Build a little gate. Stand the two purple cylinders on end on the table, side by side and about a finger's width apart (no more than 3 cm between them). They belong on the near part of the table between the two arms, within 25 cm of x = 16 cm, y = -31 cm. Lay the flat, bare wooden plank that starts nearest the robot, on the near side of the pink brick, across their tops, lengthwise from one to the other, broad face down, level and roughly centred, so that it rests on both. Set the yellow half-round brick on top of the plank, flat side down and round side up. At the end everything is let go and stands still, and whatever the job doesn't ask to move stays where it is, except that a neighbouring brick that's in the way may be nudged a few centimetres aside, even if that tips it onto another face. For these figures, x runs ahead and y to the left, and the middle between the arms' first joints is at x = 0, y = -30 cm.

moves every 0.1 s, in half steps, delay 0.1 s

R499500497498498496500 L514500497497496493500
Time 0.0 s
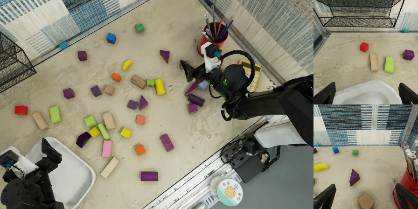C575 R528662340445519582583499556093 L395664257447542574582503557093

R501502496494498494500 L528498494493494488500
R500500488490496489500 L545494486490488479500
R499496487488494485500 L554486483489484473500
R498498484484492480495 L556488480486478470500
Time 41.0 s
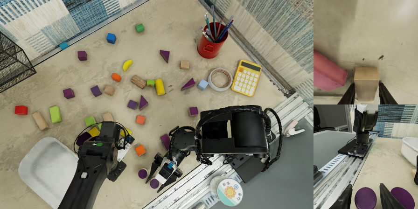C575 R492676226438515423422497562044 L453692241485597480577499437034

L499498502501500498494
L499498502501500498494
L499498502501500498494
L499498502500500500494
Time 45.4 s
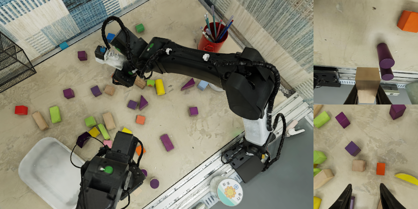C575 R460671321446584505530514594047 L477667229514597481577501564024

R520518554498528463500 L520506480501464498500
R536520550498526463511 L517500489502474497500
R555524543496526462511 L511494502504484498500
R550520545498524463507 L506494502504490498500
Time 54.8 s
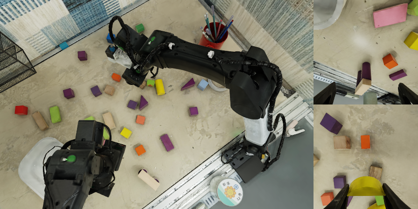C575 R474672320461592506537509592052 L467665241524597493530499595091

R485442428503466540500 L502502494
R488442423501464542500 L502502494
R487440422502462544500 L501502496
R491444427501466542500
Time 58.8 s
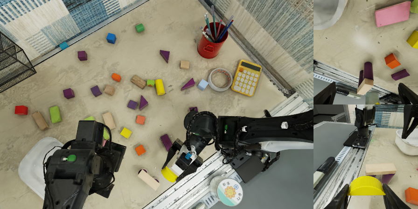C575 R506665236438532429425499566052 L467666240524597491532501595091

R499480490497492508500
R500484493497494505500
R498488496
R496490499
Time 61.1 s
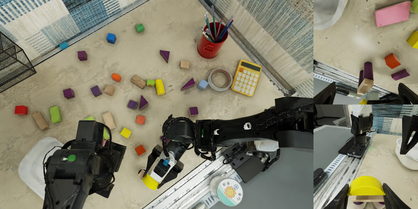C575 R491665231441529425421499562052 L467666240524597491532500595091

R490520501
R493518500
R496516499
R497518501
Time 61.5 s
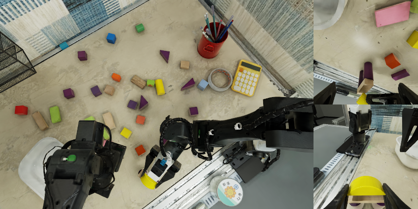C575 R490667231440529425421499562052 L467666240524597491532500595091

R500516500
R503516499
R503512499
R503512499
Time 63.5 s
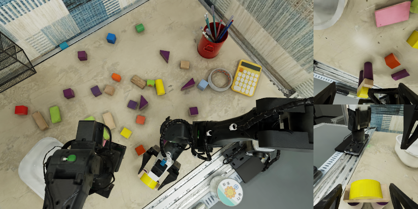C575 R490669231440529426422498562074 L467666240524597491532500595091

R527440535
R535420542
R538398537498496496519
R536382529497494493519
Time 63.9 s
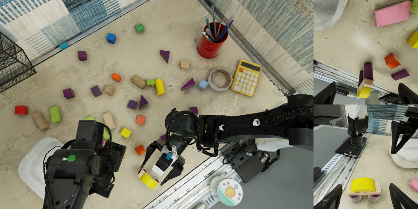C575 R492660236437528428424495564078 L467666240524597491532500595091

R527414513496492492510
R525458502495492489500
R524504496494492484500
R518508498495496485500
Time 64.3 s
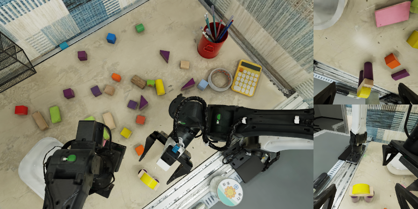C575 R495647239438528426423495563092 L467666240524597491532500595091

R511500498497496493500
R507494500
R504490501
R501488503
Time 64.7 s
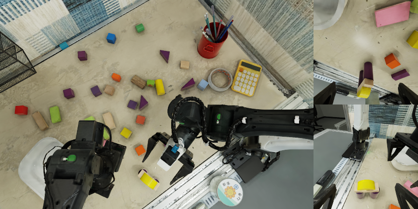C575 R496648239441530425422499562092 L467666240524597491532500595091

R499486502
R497488501
R498492499
R500496500
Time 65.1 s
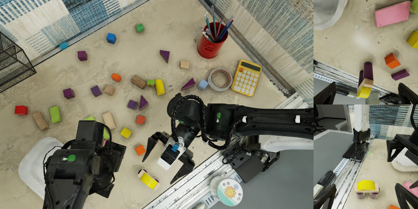C575 R496647239441529425421499562092 L467666240524597491532500595091

hold
hold
hold
hold
hold
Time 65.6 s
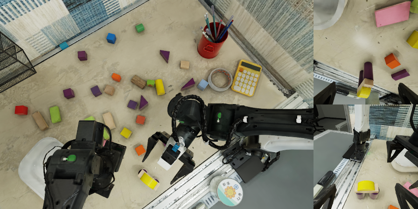C575 R496647239441529425421498562092 L467666240524597491532500595091

hold
hold
hold
hold
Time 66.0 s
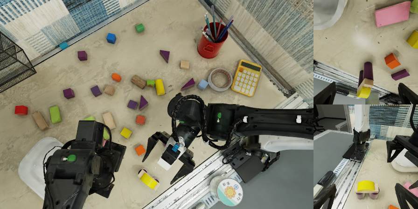C575 R496647239441529425421498562092 L467666240524597491532500595091

hold
hold
hold
hold
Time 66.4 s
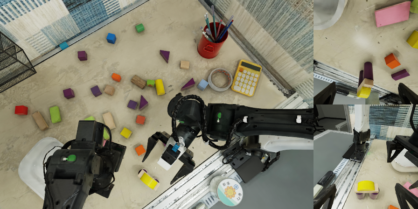C575 R496647239441529425421498562092 L467666240524597491532500595091

hold
hold
hold
hold
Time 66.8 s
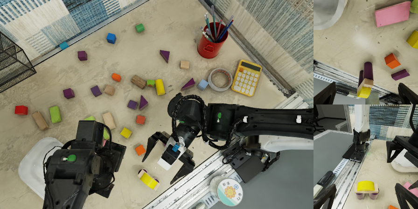C575 R496647239441529425421498562092 L467666240524597491532500595091

done
